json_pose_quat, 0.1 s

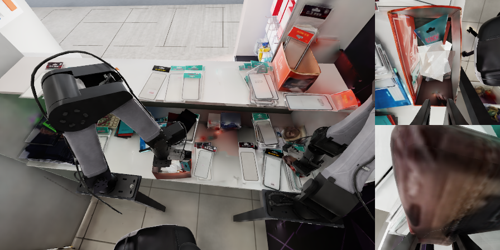R 183 -463 -287, -15 -19 -97, 60 -80 7, 36. L 138 154 -194, 0 1 -100, -100 -8 0, 23. Camera -83 -8 474, 52 11 -84, 12 -99 -6
{"right": {"position": [0.183, -0.463, -0.287], "rotation": [0.069, 0.943, 0.311, -0.102], "gripper": 0.036}, "left": {"position": [0.138, 0.154, -0.194], "rotation": [0.003, -0.735, 0.678, 0.004], "gripper": 0.023}}

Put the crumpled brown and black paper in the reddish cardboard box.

{"right": {"position": [0.183, -0.461, -0.277], "rotation": [0.069, 0.942, 0.310, -0.103], "gripper": 0.030}, "left": {"position": [0.138, 0.153, -0.193], "gripper": 0.024}}
